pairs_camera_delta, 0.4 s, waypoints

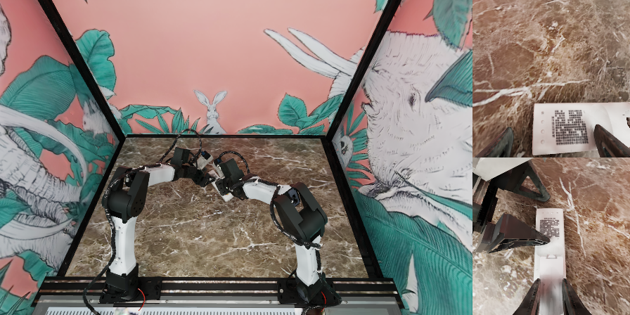R -61 111 961, -39 7 92, 81 -44 37, 24. L -131 81 1038, 67 14 73, 58 51 -63, 83. Camera 880, 0 -63 -77

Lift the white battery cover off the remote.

R: position x=+7 y=-4 z=-21 rotation rx=+0.0 ry=+0.1 rz=+0.0 grip=-5 | L: position x=+3 y=-24 z=-27 rotation rx=+2.7 ry=+0.8 rz=-0.1 grip=+1
